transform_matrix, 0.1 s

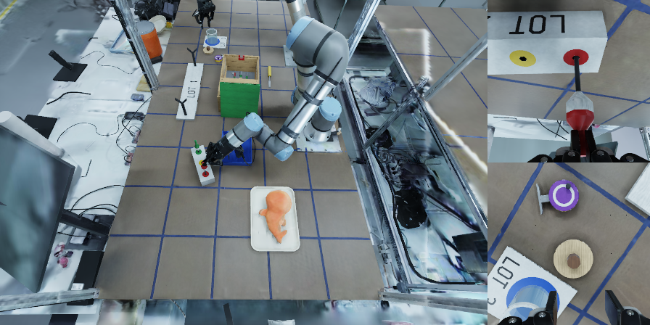R 704 -390 190, 1 0 -100, 83 56 1, 46. L 611 666 161, 71 29 -64, -37 93 1, 8. Camera 455 1131 1014, -2 -48 -87, -100 -1 3
right matrix: -0.559 0.829 0.006 0.704 0.829 0.559 0.002 -0.390 -0.002 0.006 -1.000 0.190; gripper: 0.046
left matrix: -0.594 -0.371 0.714 0.611 -0.230 0.929 0.291 0.666 -0.771 0.009 -0.637 0.161; gripper: 0.008

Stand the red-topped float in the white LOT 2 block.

left matrix: -0.595 -0.370 0.714 0.611 -0.230 0.929 0.290 0.665 -0.770 0.008 -0.638 0.157; gripper: 0.000
